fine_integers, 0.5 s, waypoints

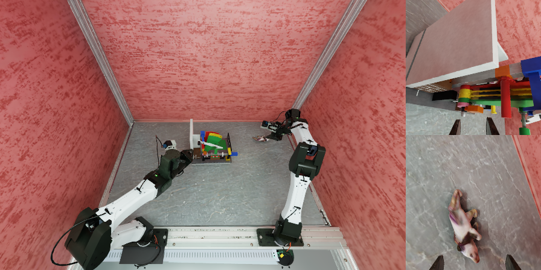R 559 -374 97, 47 34 -81, 87 -35 36, 58. L 328 108 214, 82 -43 -38, 6 -59 80, 23. Camera -126 56 892, 64 -1 -77, 0 -100 1
55891,-37397,9666,23844,17920,9538,5822,32809,10849,21405,20281,5855,10189,2345

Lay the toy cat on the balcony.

57024,-36674,5973,23709,18225,9616,5902,32802,10854,21384,20302,5861,10177,2402
